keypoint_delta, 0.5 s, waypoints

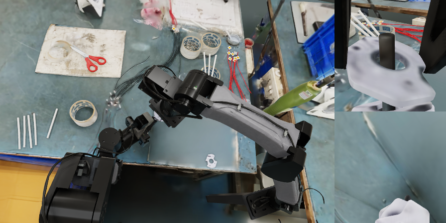R 62 593 254, -12 96 27, 71 27 -65, 39. L 44 652 248, 78 5 62, 62 8 -78, 7. Camera 744, 12 91 39, 99 -13 0

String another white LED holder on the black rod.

R496503501493496507512503490 L500500500496500505504501495
